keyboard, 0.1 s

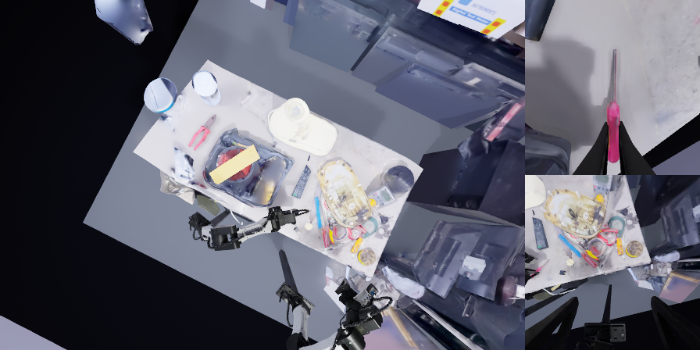R 389 1091 -436, 32 87 38, 77 -1 -63, 94. L 85 1394 -157, 14 99 6, 25 2 -97, 12. Camera 1416, 0 100 4, 100 0 0

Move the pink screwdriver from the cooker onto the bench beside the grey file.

L> f2 x4
